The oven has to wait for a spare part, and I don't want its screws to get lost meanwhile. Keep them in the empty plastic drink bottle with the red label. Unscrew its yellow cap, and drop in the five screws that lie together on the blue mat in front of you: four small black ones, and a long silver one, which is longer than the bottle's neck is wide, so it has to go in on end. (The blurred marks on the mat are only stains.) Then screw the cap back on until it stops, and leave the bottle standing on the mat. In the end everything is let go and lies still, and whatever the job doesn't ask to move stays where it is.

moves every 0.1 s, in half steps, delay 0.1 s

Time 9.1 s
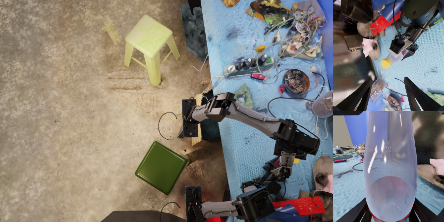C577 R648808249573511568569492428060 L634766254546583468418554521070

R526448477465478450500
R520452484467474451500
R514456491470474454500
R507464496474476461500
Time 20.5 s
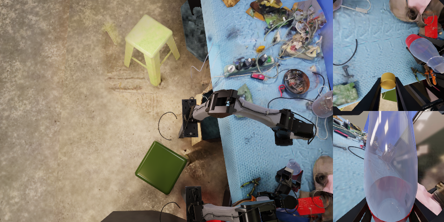C577 R656802241562508578568445452060 L635787273532592480491481402030

L489568536517474531500
L490556533516478527500
L490564533517476531500
L489570530519474533500
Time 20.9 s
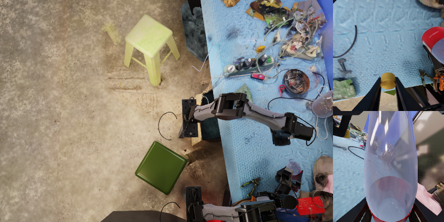C577 R656802241562508578568444452060 L634797275523596486501485401030

L489560528518476529500
L485568527519476533500
L481566526520476536500
L486558523519478531500
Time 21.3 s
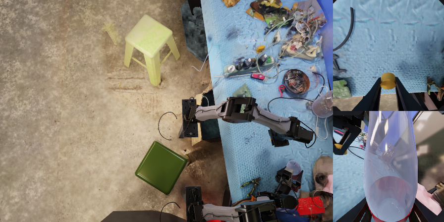C577 R656802241562508578568444452060 L635809276510599493514492401030

L480556524517484525500
L476546523512490517500
L478538522512494511500
L481542520510496511500
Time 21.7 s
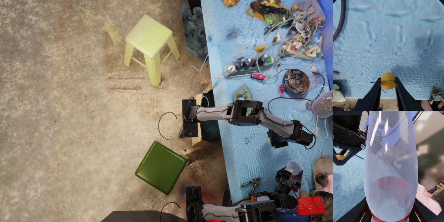C577 R656802241562508578568444452060 L635816277504600496520495402030

L481544520510496511500
L483540519510498509500
L483538519510498509500
L483536519510498509500
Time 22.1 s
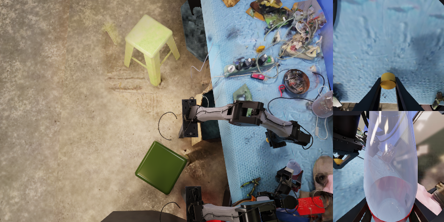C577 R656802241562508578568444452060 L635820277503600496521496402030

L485534519510498509500
L483536519510498511500
L481530518510498511500
L481524520510498511500
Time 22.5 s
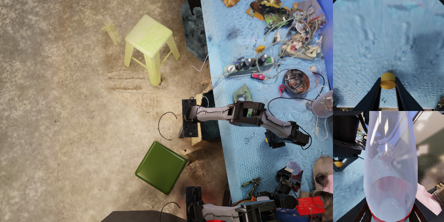C577 R656802241562508578568444452060 L635823277504600496521496402030

L479518520510500511500
L479516520510500511500
L479516520510500511500
L479516520510498511500
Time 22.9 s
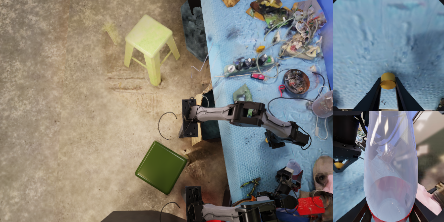C577 R656802241562508578568444452060 L635823277504600496521496402030

L479516520510500511500
L480512516508500510500
L482508514506500510500
L482508514506500508500
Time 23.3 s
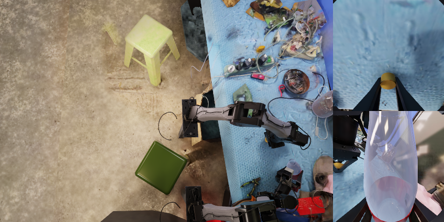C577 R656802241562508578568444452060 L635824277503600498521497402030

L482508514506500508500
L482508514506500508500
L483508512506500508500
L490502506506500508526
L500496500506500508526
L503494497502500507517
L508494483
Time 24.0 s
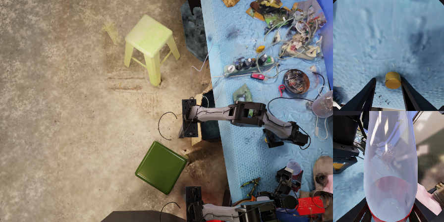C577 R656802241562508578568444452060 L634824279499600502522503402055

L508496483
L508496483
L508496483
L508496483
L510496484
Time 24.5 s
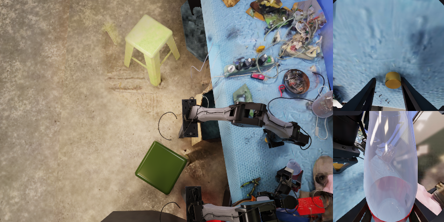C577 R656802241562508578568444452060 L634824280498600503522503402055

L510496486
L509496488495500497500
L509496488495500495500
L509496488495500495500
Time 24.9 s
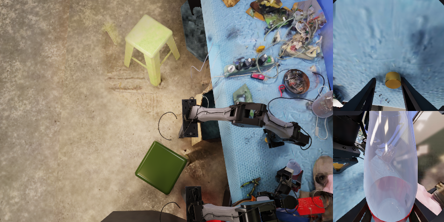C577 R656802241562508578568444452060 L634824279497600503522503403055

L511496490495500495500
L507466489495506495500
L501436488496514493500
L486416488496528491500
L468400488497542489500
L446402487497552487500
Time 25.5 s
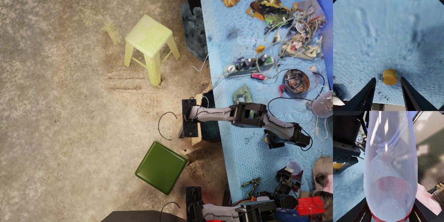C577 R656802241562508578568444452060 L633822278497600502517502401055

L425412488496556485500
L420446489497554487494
L436472491497550485494
L460484488494544482488
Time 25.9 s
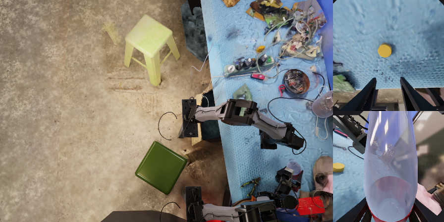C577 R656802241562508578568444452060 L619815276498600502491501400050

L486480490494532482488
L496478491493526480488
L502478490493524480488
L494482492492522482488
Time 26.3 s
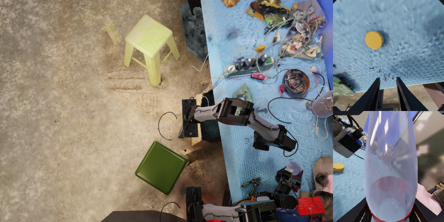C577 R656802241562508578568444452060 L615818275500600501479501402032

L498480491494522482488
L500478492492520482488
L500476492492520482489
L500476492494518482493
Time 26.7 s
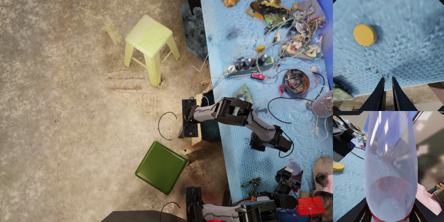C577 R656802241562508578568444452060 L612820274501600500473501404014

L500476492494518482500
L504474493494514484500
L507470496494512484500
L511466497494508484500
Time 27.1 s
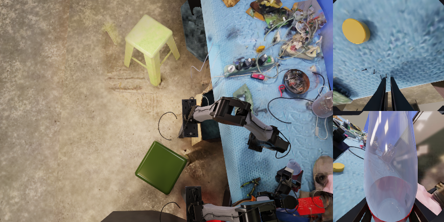C577 R656802241562508578568444452060 L611821274502600500469501405012

L511466497493508486500
L509466498495508486500
L509468498495506486500
L507470498495506488500
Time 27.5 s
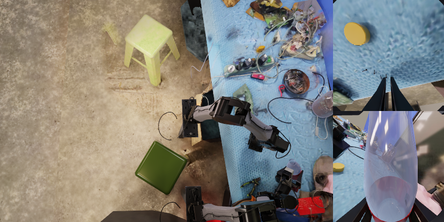C577 R656802241562508578568444452060 L611820274505600499467500406012

L506480499496504491500
L504492499
hold
hold
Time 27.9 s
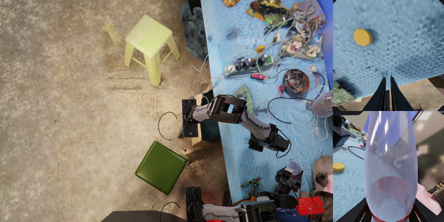C577 R656802241562508578568444452060 L612817273508600497465500406012

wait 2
L497516505503498505500
L494526509504498509500
L491534510505498512500
L491536510505500512500
L489542510507500514500
L489542510507500514500
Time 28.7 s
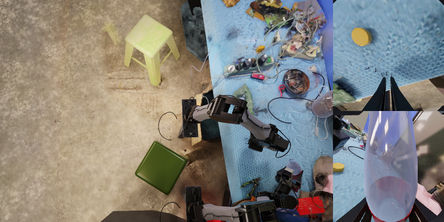C577 R656802241562508578568444452060 L611818274507600498464500407012

L489538510505498512500
L491536510505498512500
L491536510505498512500
L489540510507498514500
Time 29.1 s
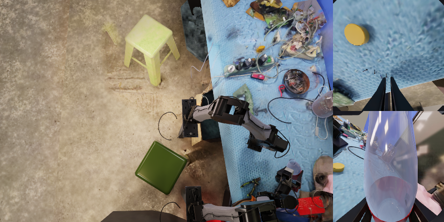C577 R656802241562508578568444452060 L611821274505600499464500407012

L492536508505498512500
L492530508505498512500
L494524507504498509500
L494522507504498509500
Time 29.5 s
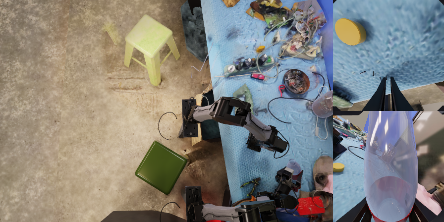C577 R656802241562508578568444452060 L610823274502600500464501407012

L494522507504498507500
L494520507504498507500
L496516507502498507500
L499510506
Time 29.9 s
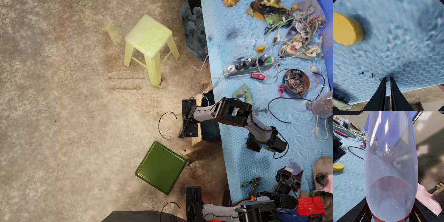C577 R656802241562508578568444452060 L610825274500600501464501407012

L499506504
L499506504
L500506502
L500506502503500503495
L499506504503500503495
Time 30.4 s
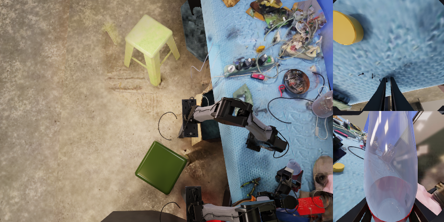C577 R656802241562508578568444452060 L610825274500600499465499406008

L499506504504500501495
L499506506504500501495
L499506506
L499506506
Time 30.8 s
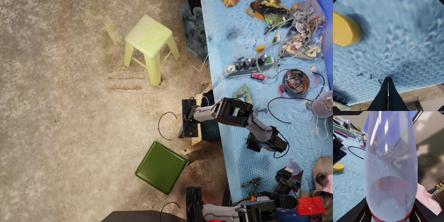C577 R656802241562508578568444452060 L610825274499600499465499407003

L499506506
L496462509503504495505
L490418514502510490500
L491378512499522479500
L496342507493532468500
L509328496492538457500
L513334489492542457500
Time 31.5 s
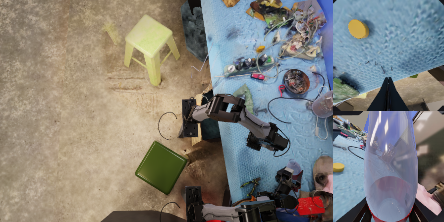C577 R656802241562508578568444452060 L608812275506600497456500410003

L517346481494544457500
L518352476493544459500
L525354463494546457500
L532354452492546455500
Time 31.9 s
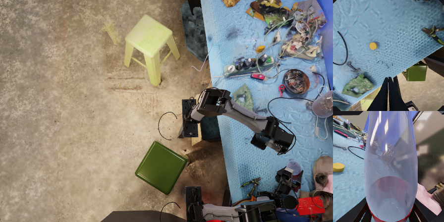C577 R656802241562508578568444452060 L613792272523597490441505420003

L543362442490546454500
L550370436488546454500
L555392433488542456500
L561420426489542460500
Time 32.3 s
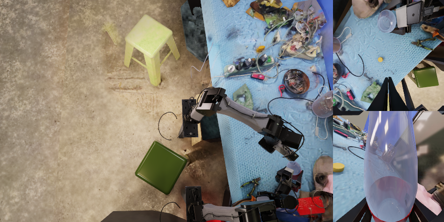C577 R656802241562508578568444452060 L620775266538591481428516432003

L561444428490536467500
L567456428491530471500
L564456431488522472500
L561454435488516474500
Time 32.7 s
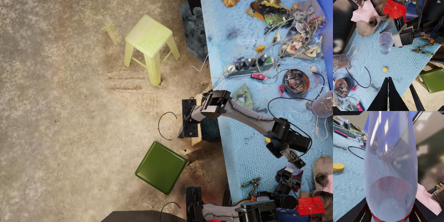C577 R656802241562508578568444452060 L628773258542587475421522443003

L551456442487514478500
L543456449489512479500
L535456457488510481500
L525462463490508483500
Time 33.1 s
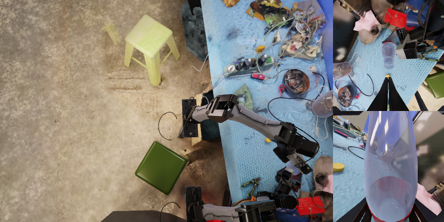C577 R656802241562508578568444452060 L636773253544585472419524446003

L518468467491508486500
L513468470491508487500
L513470470491506487500
L513472470491506487500
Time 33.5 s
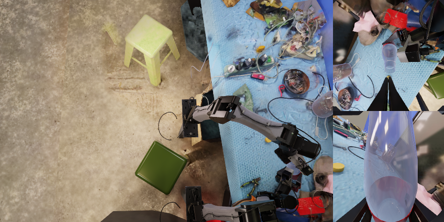C577 R656802241562508578568444452060 L637775252543586472419524447003

L513468470491506487500
L513470470491506487500
L513472472491506487500
L511468472491506487500
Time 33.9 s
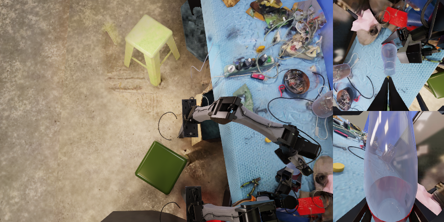C577 R656802241562508578568444452060 L637776252542586472418523447003

L511464472491506487500
L511464472491506487500
L511464472491506487500
L509462473491506487500
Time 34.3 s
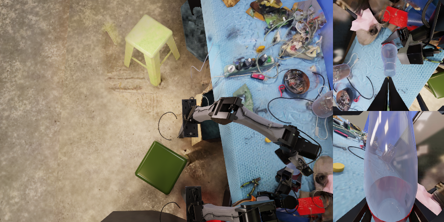C577 R656802241562508578568444452060 L638777252542586473418523447003

L509460473491506487500
L508464477491506487500
L506474485492504490500
L503484495496502493500
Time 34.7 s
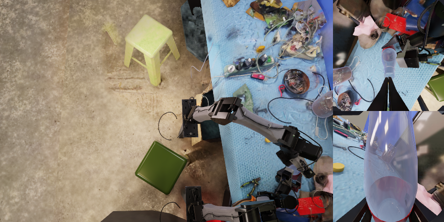C577 R656802241562508578568444452060 L639774249545584469418525448003

L500488500
L496492501
L495492503
L493494504
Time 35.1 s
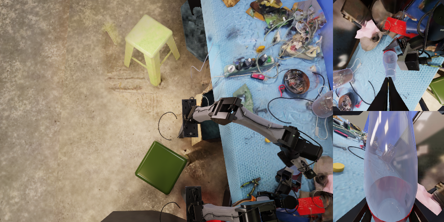C577 R656802241562508578568444452060 L640773248546583468418526449003

L493494504
L493496504
L495498503
L497502503
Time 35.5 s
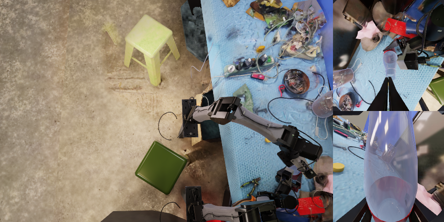C577 R656802241562508578568444452060 L639772248547582467418526448003

L498504501
L498504501
hold
hold
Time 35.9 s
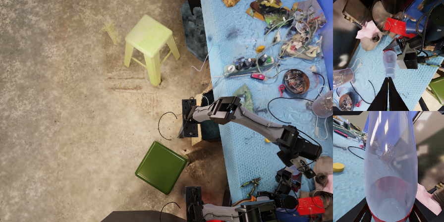C577 R656802241562508578568444452060 L639772248547582467418526449003

hold
L500502502500498502514
L500502502501498502509
L500502502501498502505
hold
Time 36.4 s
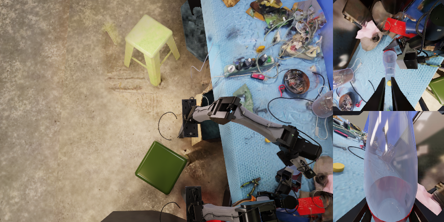C577 R656802241562508578568444452060 L639772248547582467418526449012

hold
hold
hold
L481494520502502500509
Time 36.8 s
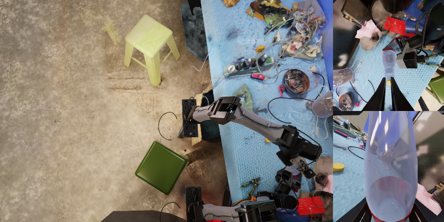C577 R656802241562508578568444452060 L638772249546583468418525449012

L460486540505504503509
L441482556507506504505
L436492571510510509500
L439514582515512514500
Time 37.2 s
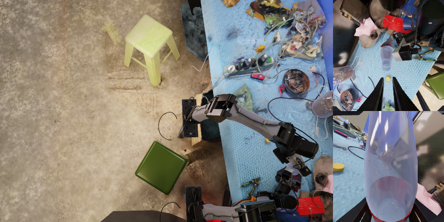C577 R656802241562508578568444452060 L631769254545584469417526451020

L444534585518516519500
L448556578522518522500
L451566575521522524500
L454568571520522521500
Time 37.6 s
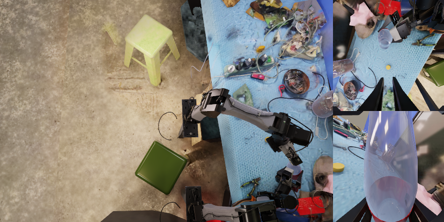C577 R656802241562508578568444452060 L625774266537590475413524458020

L461574567518522521500
L465578561518522519500
L470578557516522518500
L476584550516522518500
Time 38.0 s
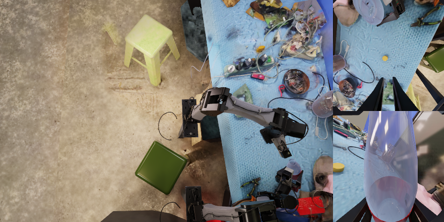C577 R656802241562508578568444452060 L621785276526595482407519467020

L485588546516522518500
L490596541518522519500
L497610536520520519500
L500620533522520520500
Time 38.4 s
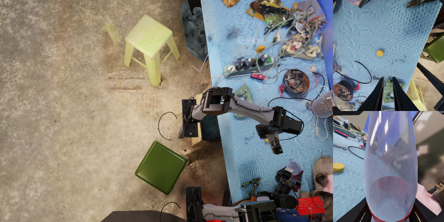C577 R656802241562508578568444452060 L618795281517598486404514477020

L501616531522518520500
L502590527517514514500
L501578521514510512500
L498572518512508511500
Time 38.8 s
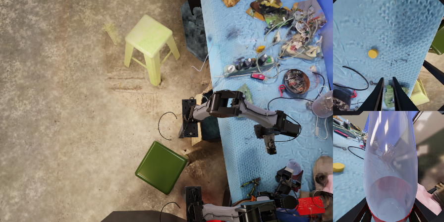C577 R656802241562508578568444452060 L619806283511599493402510485020

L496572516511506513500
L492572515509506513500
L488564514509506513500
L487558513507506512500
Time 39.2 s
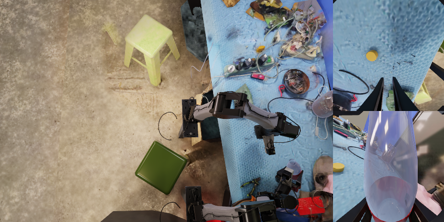C577 R656802241562508578568444452060 L621812284510599495401510487020

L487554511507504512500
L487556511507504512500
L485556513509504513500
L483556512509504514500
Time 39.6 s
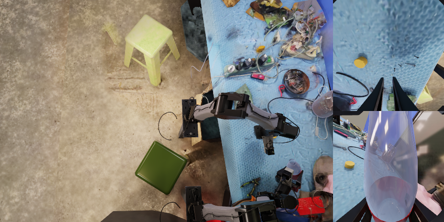C577 R656802241562508578568444452060 L622814284510599496401510488020

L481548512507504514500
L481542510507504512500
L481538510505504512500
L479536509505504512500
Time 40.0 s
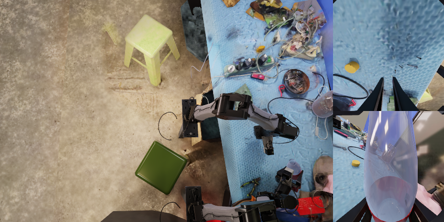C577 R656802241562508578568444452060 L622816284510599497401509488020

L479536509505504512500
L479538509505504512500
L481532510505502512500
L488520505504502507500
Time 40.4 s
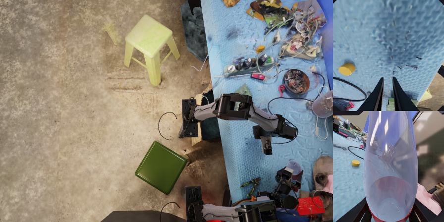C577 R656802241562508578568444452060 L620819285507600498401506490020

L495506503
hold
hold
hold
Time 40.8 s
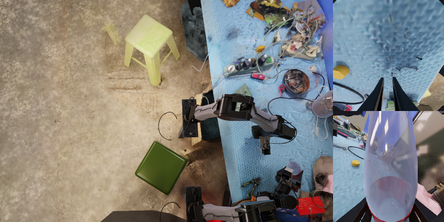C577 R656802241562508578568444452060 L619821285505600500401504490020

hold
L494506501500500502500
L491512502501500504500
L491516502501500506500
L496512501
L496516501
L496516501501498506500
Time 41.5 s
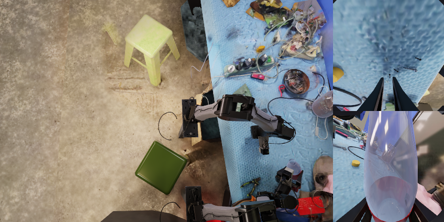C577 R656802241562508578568444452060 L618823286502600500400502491021

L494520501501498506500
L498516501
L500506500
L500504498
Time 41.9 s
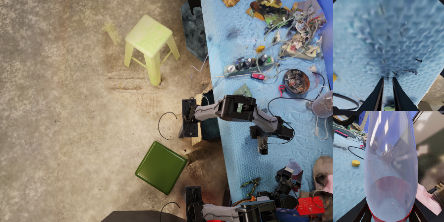C577 R656802241562508578568444452060 L617825286500600501400500491021

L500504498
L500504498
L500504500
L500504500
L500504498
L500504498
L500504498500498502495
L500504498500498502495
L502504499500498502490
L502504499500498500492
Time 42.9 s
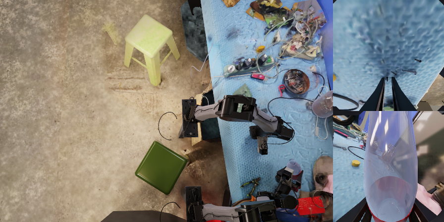C577 R656802241562508578568444452060 L617825286499600501400500491015

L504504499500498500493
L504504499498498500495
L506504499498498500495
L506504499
